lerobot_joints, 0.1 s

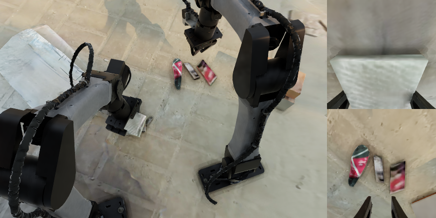R joints -5 116 101 -74 -2 -12, 393 -243 111, 3 4 -100, 13 -99 -4, 29. L joints -29 104 63 -50 13 -78, 248 36 21, -12 -19 -97, 75 -66 3, 82. Camera -2 15 697, 36 -13 -92, -31 -95 2
{"right_j1.pos": -4.6, "right_j2.pos": 115.9, "right_j3.pos": 101.3, "right_j4.pos": -73.9, "right_j5.pos": -2.4, "right_j6.pos": -12.0, "right_grip.pos": 31, "left_j1.pos": -29.4, "left_j2.pos": 104.4, "left_j3.pos": 63.3, "left_j4.pos": -49.6, "left_j5.pos": 12.9, "left_j6.pos": -78.2, "left_grip.pos": 87}

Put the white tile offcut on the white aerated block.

{"right_j1.pos": -5.0, "right_j2.pos": 111.5, "right_j3.pos": 107.1, "right_j4.pos": -83.2, "right_j5.pos": -7.3, "right_j6.pos": -7.8, "right_grip.pos": 32, "left_j1.pos": -29.2, "left_j2.pos": 101.7, "left_j3.pos": 70.6, "left_j4.pos": -60.7, "left_j5.pos": 11.9, "left_j6.pos": -73.9, "left_grip.pos": 44}
